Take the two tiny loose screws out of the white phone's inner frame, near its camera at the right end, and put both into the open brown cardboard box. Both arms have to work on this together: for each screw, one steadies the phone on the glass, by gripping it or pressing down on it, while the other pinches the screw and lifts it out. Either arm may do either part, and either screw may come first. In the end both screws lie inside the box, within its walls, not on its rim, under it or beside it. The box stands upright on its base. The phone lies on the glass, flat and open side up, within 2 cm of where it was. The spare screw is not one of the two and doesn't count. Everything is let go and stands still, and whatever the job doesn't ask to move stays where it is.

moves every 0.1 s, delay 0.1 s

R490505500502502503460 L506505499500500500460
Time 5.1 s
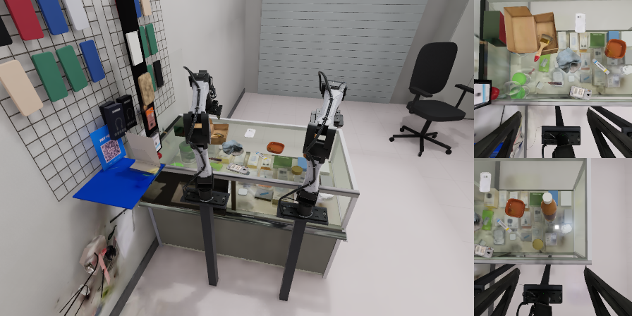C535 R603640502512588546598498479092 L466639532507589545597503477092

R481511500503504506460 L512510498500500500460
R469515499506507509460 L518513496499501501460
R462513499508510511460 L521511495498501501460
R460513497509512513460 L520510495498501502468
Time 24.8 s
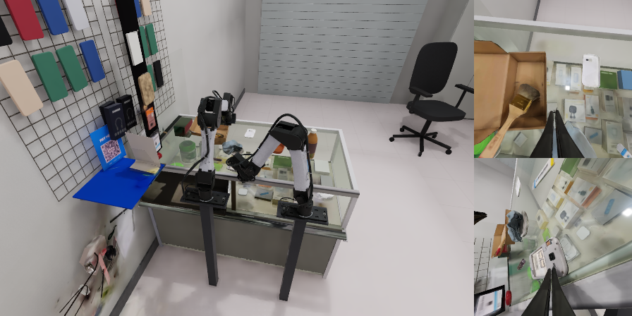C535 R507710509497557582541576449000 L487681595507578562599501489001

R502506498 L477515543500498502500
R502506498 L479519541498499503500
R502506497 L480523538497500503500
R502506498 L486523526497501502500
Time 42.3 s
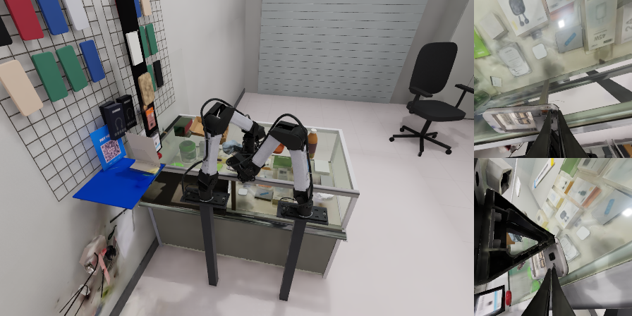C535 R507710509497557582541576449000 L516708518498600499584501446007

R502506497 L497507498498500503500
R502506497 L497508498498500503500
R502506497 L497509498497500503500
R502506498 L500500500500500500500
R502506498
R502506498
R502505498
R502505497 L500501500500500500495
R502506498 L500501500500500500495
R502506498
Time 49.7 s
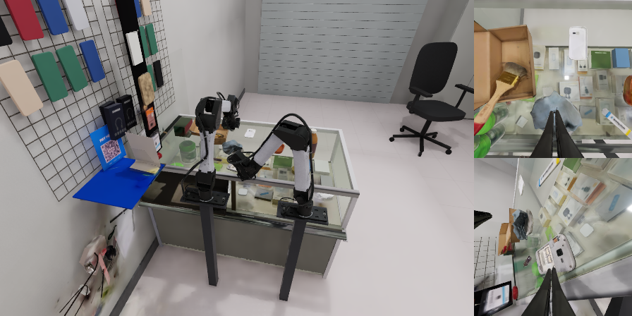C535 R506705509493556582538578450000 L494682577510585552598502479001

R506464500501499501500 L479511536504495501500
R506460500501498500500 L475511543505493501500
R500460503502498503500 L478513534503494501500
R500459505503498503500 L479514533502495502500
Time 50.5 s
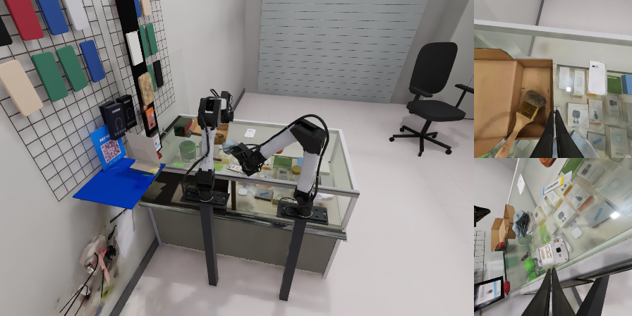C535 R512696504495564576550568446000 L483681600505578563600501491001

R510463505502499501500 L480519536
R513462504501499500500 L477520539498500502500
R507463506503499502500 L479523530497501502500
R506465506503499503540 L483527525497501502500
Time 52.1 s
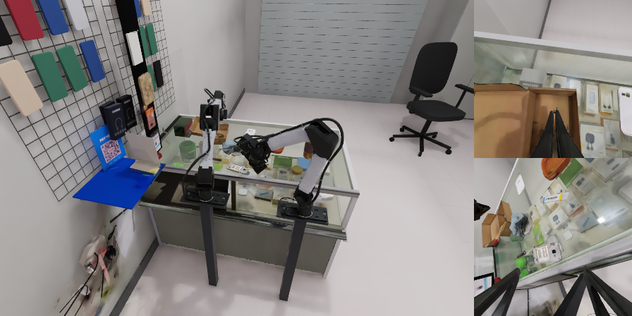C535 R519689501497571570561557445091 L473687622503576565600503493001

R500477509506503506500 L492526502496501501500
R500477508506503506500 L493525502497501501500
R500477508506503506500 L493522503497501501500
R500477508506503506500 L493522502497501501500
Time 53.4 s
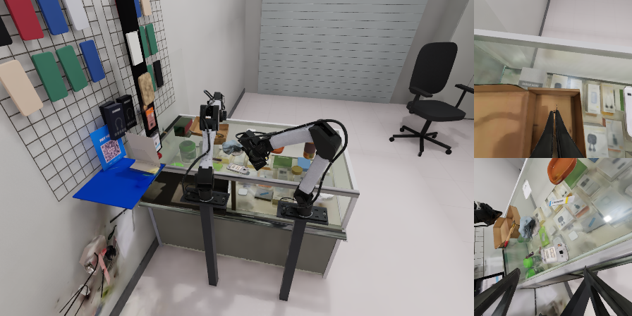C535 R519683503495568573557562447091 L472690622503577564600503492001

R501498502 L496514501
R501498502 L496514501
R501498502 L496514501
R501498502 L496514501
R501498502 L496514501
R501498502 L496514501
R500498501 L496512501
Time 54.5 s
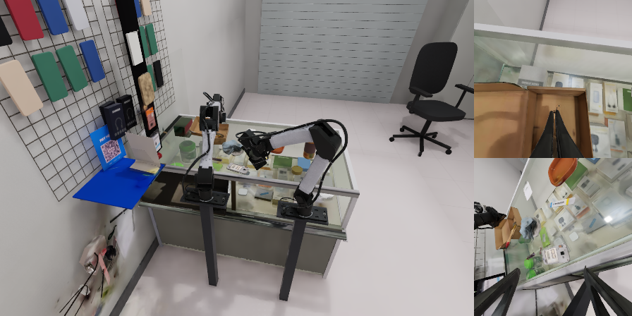C535 R519683503495567574557563447091 L471694623503578563600503492001

hold
L500513499498500501500
L500522498496500501500
L500527497494500501500
L500529496494500501500
L500523497495500501500
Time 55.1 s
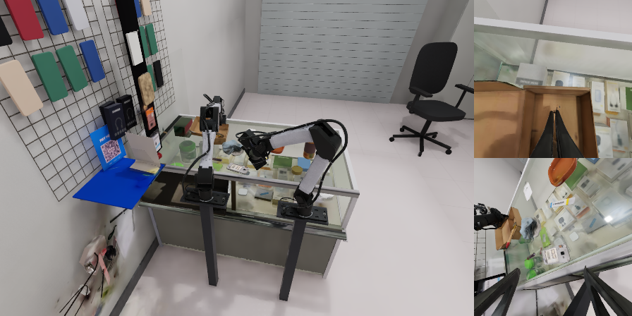C535 R519683503495567574556563446091 L471699623503580560600503492001

L500515497497500500500
L500512497497500500500
L500512497
L500514497497500500500
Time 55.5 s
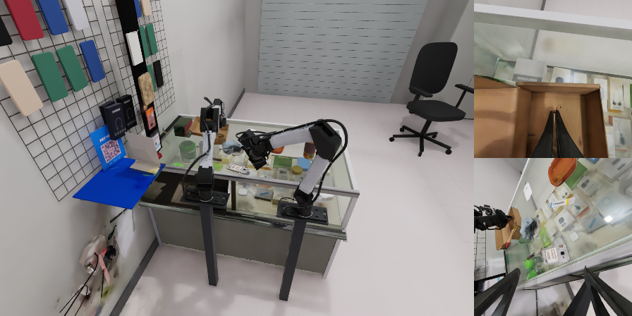C535 R519683503495567574556563446091 L471703622503581558600503492001

L500515497497500500500
L500515497497500500500
L500513497497500500500
L500510497498500500508
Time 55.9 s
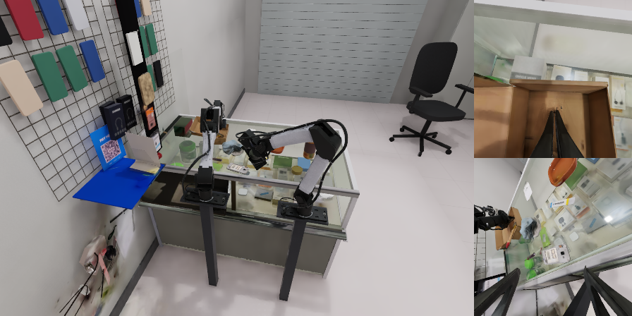C535 R519683503495567574556563446091 L471707622503582557600502492001

L500507498498500500508
L500505498498500500506
L500505498
L500504498
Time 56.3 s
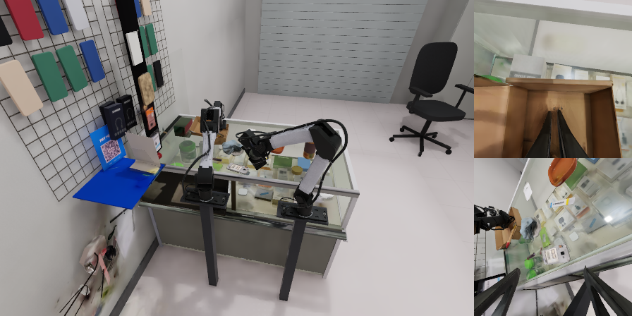C535 R519683503495567574556563446091 L471708622503583556600502492007

L500502498
hold
L500501498
hold
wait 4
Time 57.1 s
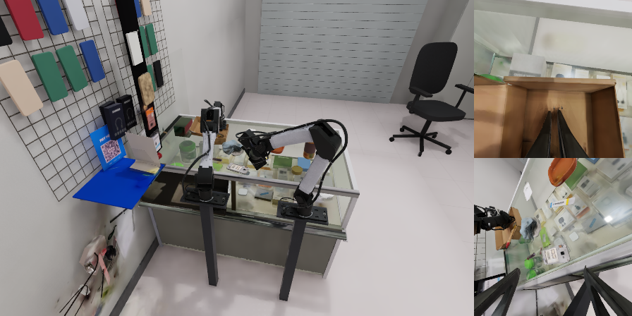C535 R519683503495567574556563446091 L471708621503583555600502492007

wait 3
L500482503504500500500
L500465505507500500500
L500444506511500500500
L500422507515500500500
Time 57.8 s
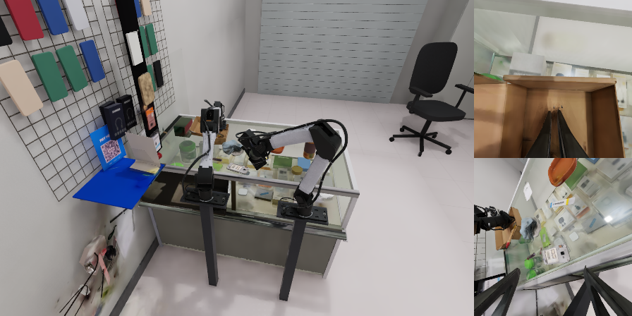C535 R519683503495567574556563446091 L471708621503584555600502492007

L500425506514500500540
L500419505515500500540
L500421502515500500540
L500438501512500500540
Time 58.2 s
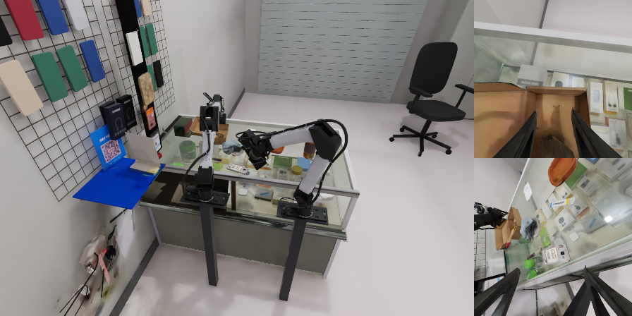C535 R519683503495567574556563446091 L471694623503578563600503492052

L500451500509500500534
L500465499507500500514
L500472499505500500500
L500473499505500500500
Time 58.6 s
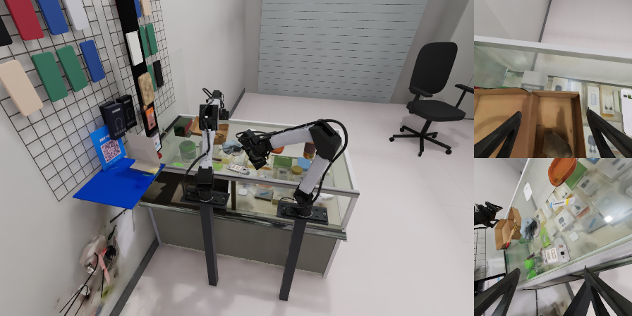C535 R519683503495567574556563446091 L471686623503575566600503492091

L500473499505500500500
L500473499505500500500
L500473499505500500500
L500473499505500500500
L500473499505500500500
L500474499505500500500
L500480499504500500500
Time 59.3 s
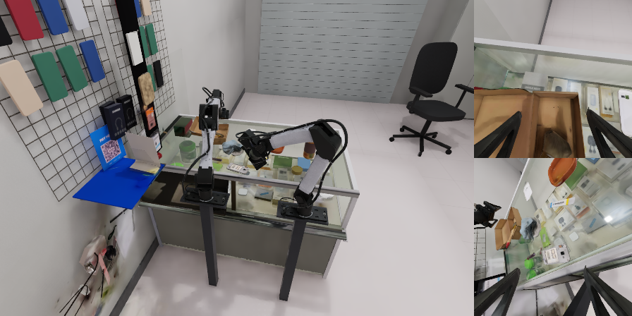C535 R519683503495567574556563446091 L471683623503574568600503492091

L500491499
hold
L500504500
L500504500
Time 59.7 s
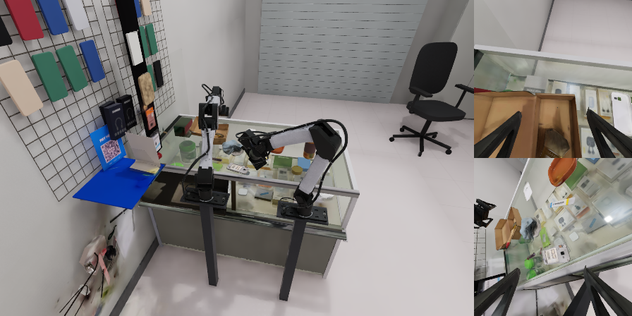C535 R519683503495567574556563446091 L471679623503571570600503492091

L500504500
L500504500
L500504500
L500504500
L500504500
L500504500
L500504500
L500504500
L500504500
L500504500
L500504500
L500504499
L500504499
L500505499
L500505499
L500505499
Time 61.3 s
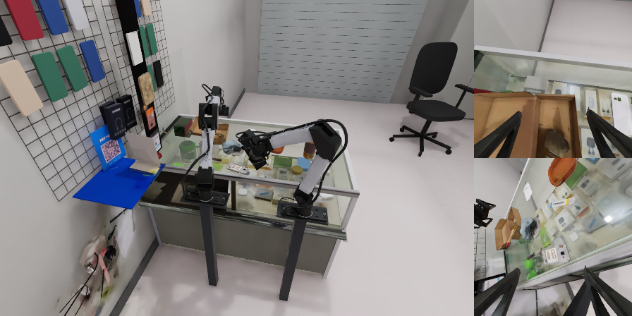C535 R519683503495567574556563446091 L471678623503571570600503492091

L500505499
L500505499
L500505499
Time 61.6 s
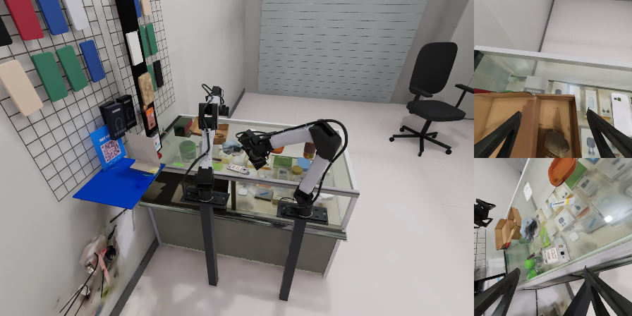C535 R519683503495567574556563446091 L471678623503571570600503492091

done
